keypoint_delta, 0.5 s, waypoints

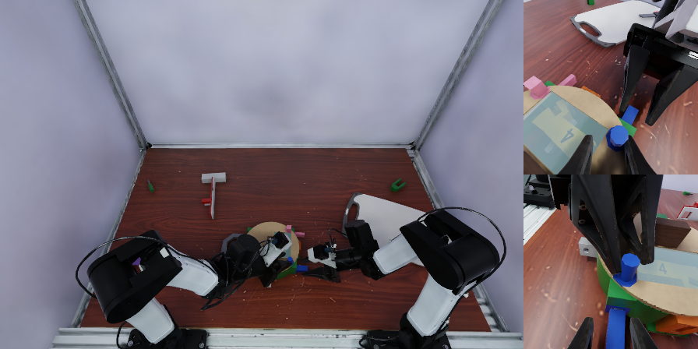R 114 823 355, -91 40 0, -4 -9 99, 31. L 52 797 366, 78 49 38, 46 -5 -89, 31. Camera 862, -1 75 66, 100 2 0

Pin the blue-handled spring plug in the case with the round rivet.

R530495493508520509516524519 L479482489507492493505492503
